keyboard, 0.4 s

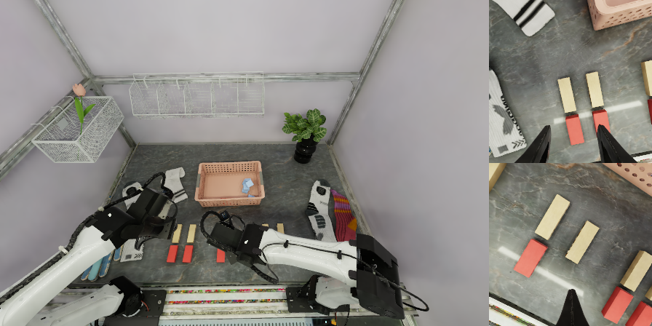R -27 692 206, -15 92 35, 85 -6 52, 0. L -271 657 256, 8 93 36, 98 0 -21, 48. Camera 790, 0 77 64, 100 0 0

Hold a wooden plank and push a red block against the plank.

R> d24 f10 s20 i6 q13 l1 L> d47 f11 w16 k2 q4
